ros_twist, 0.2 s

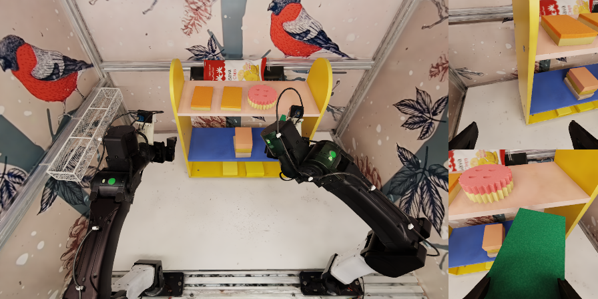R 322 -122 413, 87 -14 -46, -18 -98 -4, 63. L 344 262 397, 91 -19 -37, -20 -98 -1, 93. Camera -122 57 898, 64 0 -77, 0 -100 -1

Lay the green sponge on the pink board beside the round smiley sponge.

right_twist: {linear: {x: 0.227, y: -0.137, z: 0.087}, angular: {x: -0.10, y: -0.12, z: 0.16}}
right_gripper: {position: 0.023}
left_twist: {linear: {x: 0.000, y: 0.000, z: 0.000}, angular: {x: 0.00, y: 0.00, z: 0.00}}
left_gripper: {position: 0.094}
